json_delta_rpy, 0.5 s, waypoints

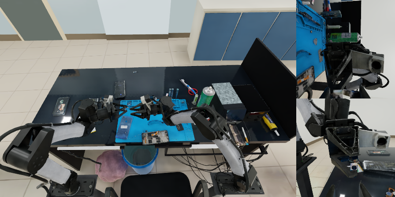R 333 113 158, -15 98 13, 99 15 -2, 27. L 334 153 180, 36 -93 -12, 0 -13 99, 33. Camera -126 17 821, 64 1 -77, -1 -100 -2

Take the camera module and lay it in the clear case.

{"right": {"position": {"x": 0.6, "y": -72.6, "z": 14.0}, "rotation": {"roll": -1.5, "pitch": 1.4, "yaw": -3.4}, "grip": 0.31}, "left": {"position": {"x": 10.6, "y": 110.5, "z": -5.5}, "rotation": {"roll": 9.8, "pitch": 0.9, "yaw": 0.1}, "grip": 0.33}}
